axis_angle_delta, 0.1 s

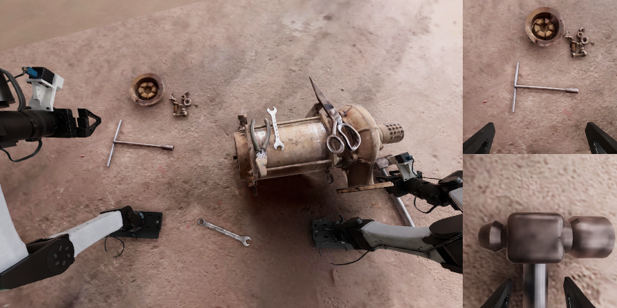R 210 -572 22, 44 17 -88, 38 -92 1, 56. L 277 427 313, 48 0 -88, 0 -100 0, 95. Camera 82 3 774, 25 3 -97, 5 -100 -2

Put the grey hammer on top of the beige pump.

right position: 0.1 0.3 -0.9; rotation: 0.71 -0.69 0.15 1.3; gripper: 5.6
left position: 0.0 0.0 0.0
